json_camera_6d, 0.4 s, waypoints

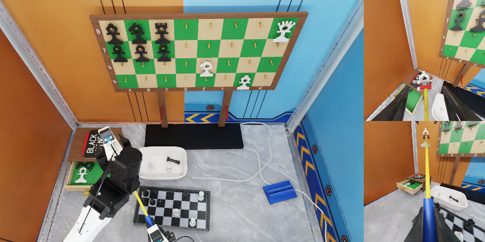R -108 351 857, -50 -70 51, 87 -43 25, 18. L -232 66 796, -49 -58 65, 87 -40 30, 65. Camera 1129, -1 -57 -82
{"right": {"position": [-0.108, 0.351, 0.857], "rotation": [-0.045, -0.568, -0.822, 0.866, -0.432, 0.252], "gripper": 0.018}, "left": {"position": [-0.232, 0.066, 0.796], "rotation": [-0.087, -0.708, -0.701, 0.868, -0.399, 0.295], "gripper": 0.065}}

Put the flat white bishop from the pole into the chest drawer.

{"right": {"position": [-0.108, 0.353, 0.858], "rotation": [-0.046, -0.570, -0.821, 0.862, -0.438, 0.256], "gripper": 0.000}, "left": {"position": [-0.230, 0.065, 0.804], "rotation": [-0.094, -0.686, -0.721, 0.850, -0.432, 0.301], "gripper": 0.065}}
